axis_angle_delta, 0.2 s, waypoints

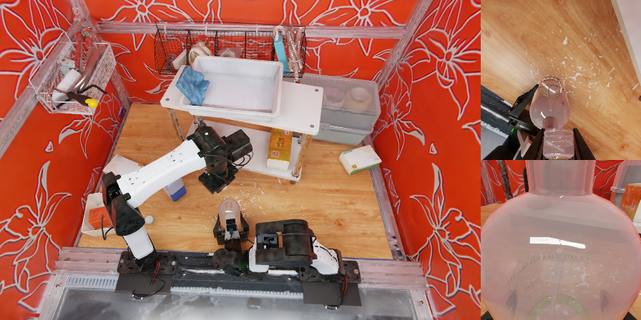R 159 35 52, 98 17 -6, 17 -99 1, 74. L 201 61 204, 8 -1 -100, 72 -70 7, 25. Camera -173 -21 932, 55 3 -84, 5 -100 0

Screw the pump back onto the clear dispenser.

right position: 0.0 0.0 0.0; rotation: 0.32 0.34 0.88 0.1; gripper: 3.3
left position: -2.7 -2.4 0.9; rotation: -0.58 0.75 0.32 19.3; gripper: 0.0
